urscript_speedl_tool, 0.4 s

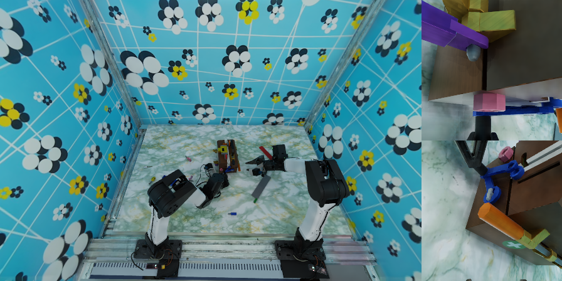R 200 824 503, -84 48 24, -21 -71 68, 34. L 69 854 459, 46 48 74, 70 -72 3, 12. Camera 883, -1 77 64, 100 1 0

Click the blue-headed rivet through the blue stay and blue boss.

speedl(in_tool([0.000, 0.000, 0.000, 0.00, 0.00, 0.00]), a=5) # right
rq_move(157) # right
speedl(in_tool([-0.010, -0.010, 0.005, -0.16, -0.04, -0.20]), a=5) # left
rq_move(229) # left
